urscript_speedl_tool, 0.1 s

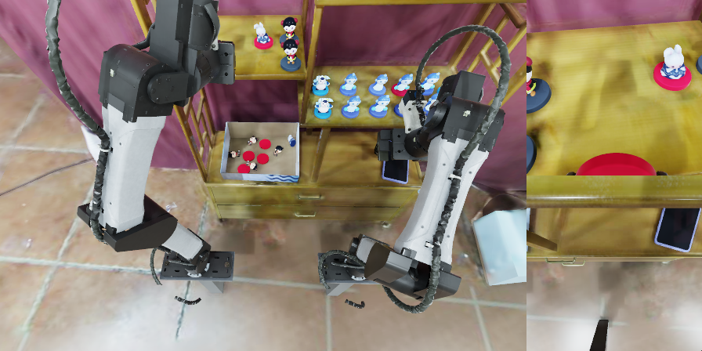R 304 523 386, 1 89 46, 100 0 -2, 93. L -95 328 478, 12 44 89, 99 1 -13, 44. Camera 839, -2 85 52, 100 2 0

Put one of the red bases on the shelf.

speedl(in_tool([0.000, 0.000, 0.000, 0.00, 0.00, 0.00]), a=5) # right
rq_move(0) # right
speedl(in_tool([0.043, -0.007, 0.108, 0.32, -0.07, -0.21]), a=5) # left
rq_move(141) # left
